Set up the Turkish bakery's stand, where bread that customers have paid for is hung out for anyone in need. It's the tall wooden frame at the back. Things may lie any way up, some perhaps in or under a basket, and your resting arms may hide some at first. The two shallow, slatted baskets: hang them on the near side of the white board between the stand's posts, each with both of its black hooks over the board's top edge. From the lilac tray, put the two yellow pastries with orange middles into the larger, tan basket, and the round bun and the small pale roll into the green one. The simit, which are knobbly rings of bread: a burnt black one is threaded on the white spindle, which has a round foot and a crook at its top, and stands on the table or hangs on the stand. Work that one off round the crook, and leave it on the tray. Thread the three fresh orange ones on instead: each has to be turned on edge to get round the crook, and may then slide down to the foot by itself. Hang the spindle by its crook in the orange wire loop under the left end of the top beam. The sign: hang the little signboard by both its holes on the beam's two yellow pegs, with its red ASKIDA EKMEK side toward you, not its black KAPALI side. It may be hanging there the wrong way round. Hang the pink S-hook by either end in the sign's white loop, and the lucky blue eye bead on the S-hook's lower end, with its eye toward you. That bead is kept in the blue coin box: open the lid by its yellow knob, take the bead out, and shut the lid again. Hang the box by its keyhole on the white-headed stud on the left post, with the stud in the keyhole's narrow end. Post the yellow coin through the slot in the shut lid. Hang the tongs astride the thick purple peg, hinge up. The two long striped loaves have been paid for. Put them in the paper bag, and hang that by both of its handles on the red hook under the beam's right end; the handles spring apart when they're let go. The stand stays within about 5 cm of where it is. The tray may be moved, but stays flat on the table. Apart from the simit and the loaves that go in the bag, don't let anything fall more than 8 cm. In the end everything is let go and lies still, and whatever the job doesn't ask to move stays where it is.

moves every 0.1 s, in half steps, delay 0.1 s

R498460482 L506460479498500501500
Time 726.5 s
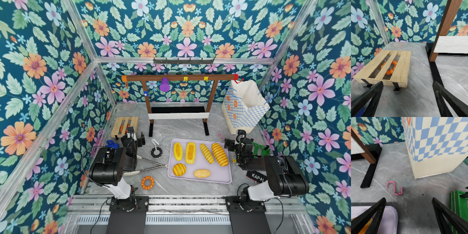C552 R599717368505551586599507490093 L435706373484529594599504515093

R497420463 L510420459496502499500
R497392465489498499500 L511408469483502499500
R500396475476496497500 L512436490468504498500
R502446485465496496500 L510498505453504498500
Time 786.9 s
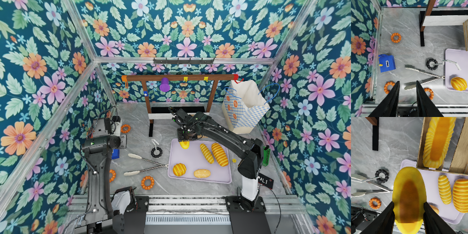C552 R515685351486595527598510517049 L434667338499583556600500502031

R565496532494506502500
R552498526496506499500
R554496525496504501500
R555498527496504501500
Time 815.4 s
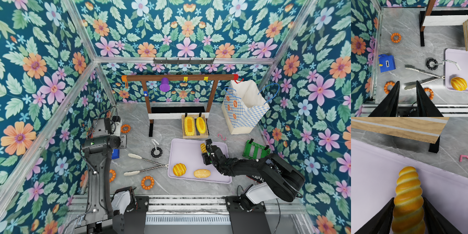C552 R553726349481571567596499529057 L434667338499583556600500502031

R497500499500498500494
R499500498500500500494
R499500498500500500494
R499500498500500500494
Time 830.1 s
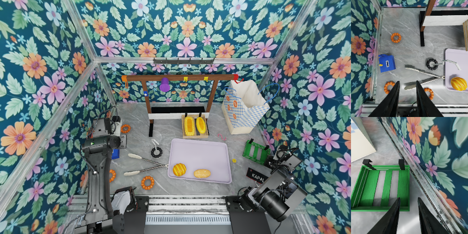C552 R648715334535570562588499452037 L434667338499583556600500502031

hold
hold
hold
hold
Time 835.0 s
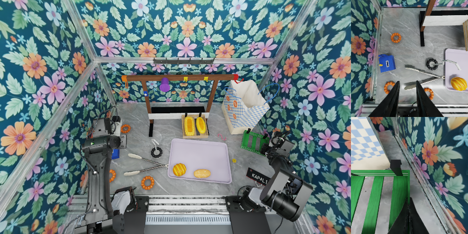C552 R642705351531567567592497460004 L434667338499583556600500502031

R420486506487502506500
R426478511491502505500
R428476510492502502500
R431478507492504502500
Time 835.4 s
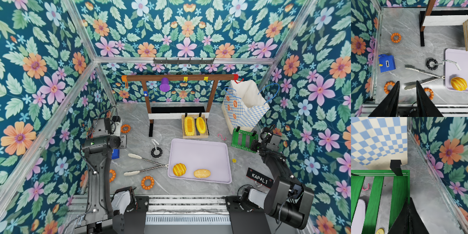C552 R627703355525571566594498466004 L434667338499583556600500502031

R431478507492504502500
R434476510492504500500
R435476512494504500500
R437480512492504500500
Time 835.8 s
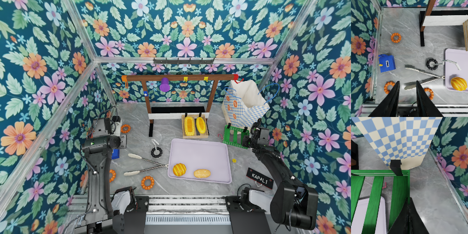C552 R613698360521572567596499471004 L434667338499583556600500502031

R438486509489504499500
R438488509489504499500
R438486511489504497500
R439484513491504497500
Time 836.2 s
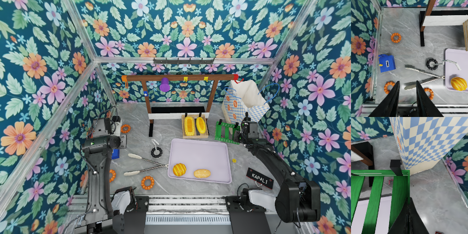C552 R599694365517573567597499476004 L434667338499583556600500502031

R441482512491504497500
R441484512491504497500
R443484512491502497500
R442484514490502495500
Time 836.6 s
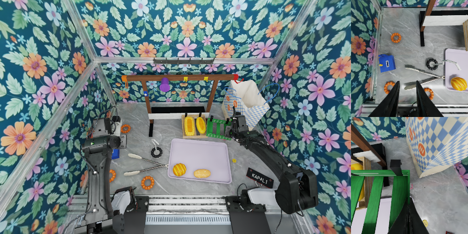C552 R586689370513574566598500481004 L434667338499583556600500502031

R443484512492502494500
R442482514492502494500
R443484512491500492500
R443484514491500492500
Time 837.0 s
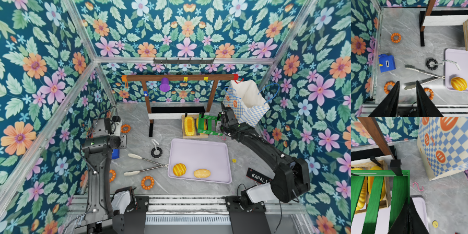C552 R572685374510575566599500485004 L434667338499583556600500502031

R443484514491500492500
R443486514491500492500
R443484514491500490500
R445486513491500490500
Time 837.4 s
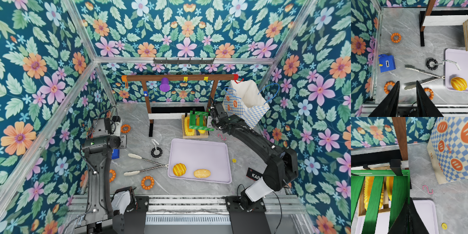C552 R559680380506575566599500490004 L434667338499583556600500502031

R445486513491498490500
R447488512491498490500
R445490513490498488500
R444492516492498488500
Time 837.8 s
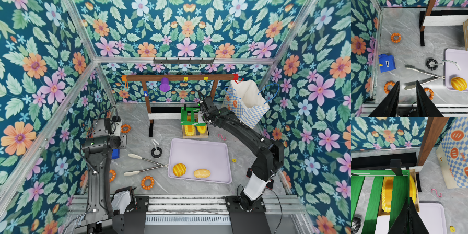C552 R545676385503576565600501495004 L434667338499583556600500502031

R444494516494500487500
R445508513499500490500
R445518513501502491500
R443526514504502492500
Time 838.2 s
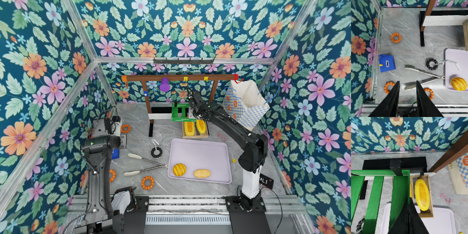C552 R531673389500575566600501499004 L434667338499583556600500502031

R464520513505504494500
R465528509507506496500
R461534508512506498500
R445542513515506502500
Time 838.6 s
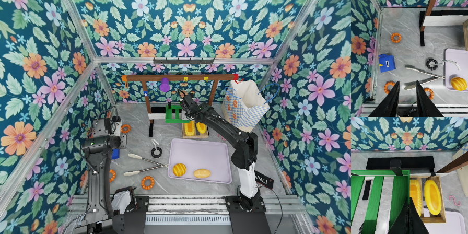C552 R522677390499574567600501501004 L434667338499583556600500502031

R438562509513504500500
R442576508510504497500
R452574507510504497500
R465566503507504496500
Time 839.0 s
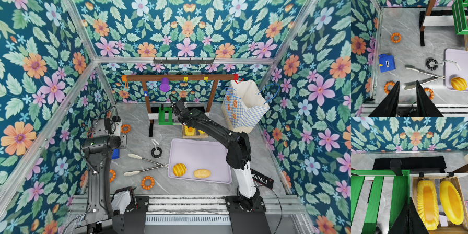C552 R511685391495571571600504503004 L434667338499583556600500502031

R479554498505504494500
R487544498502506493500
R495540497501506491500
R499540496500504492500
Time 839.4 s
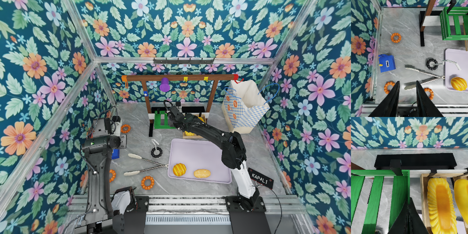C552 R505692390494570571600504504004 L434667338499583556600500502031

R501532497500504492500
R502528499502504493500
R503530497500504492500
R501532497500504492500
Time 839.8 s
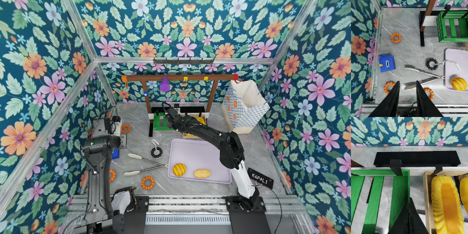C552 R503695389494570571600503505004 L434667338499583556600500502031

R503534495499504490500
R506528498500504492500
R508520500501506491500
R511512501502506493500
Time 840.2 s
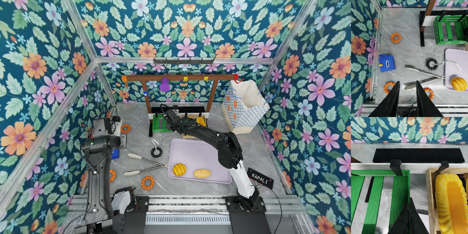C552 R501698389494571570600502506004 L434667338499583556600500502031

R511510503502506493500
R511510503502506493500
R511510503502506493500
R511510501502504493500
R508506500
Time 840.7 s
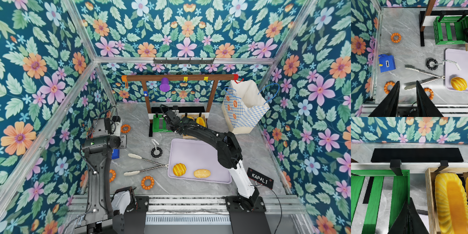C552 R502699389497571570600501504004 L434667338499583556600500502031

R506502498
R504502499
R503504497
R503504497
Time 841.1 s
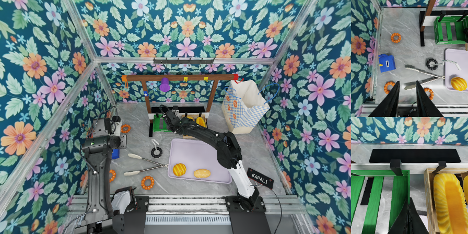C552 R503699389498570571600499503004 L434667338499583556600500502031

R503504497
R503504497
R501504497
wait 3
R502504508498500501500
R503506516
R500508521496500501500
R500508525
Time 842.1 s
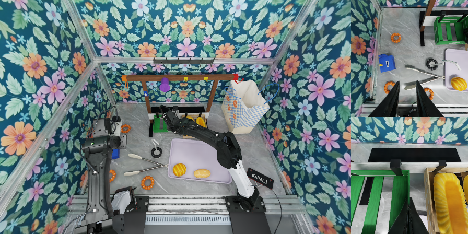C552 R503700389499571571600499503004 L434667338499583556600500502031

R497504524494498502500
R500498525
R501498525
R501500523
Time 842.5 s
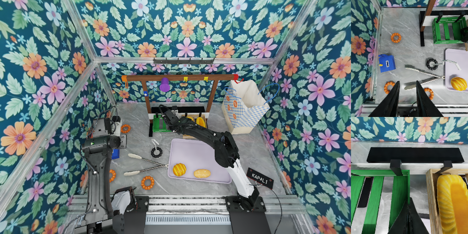C552 R502701391499571570600498503004 L434667338499583556600500502031

R502510518494498502500
R499514517494498502500
R501512516
R500512515
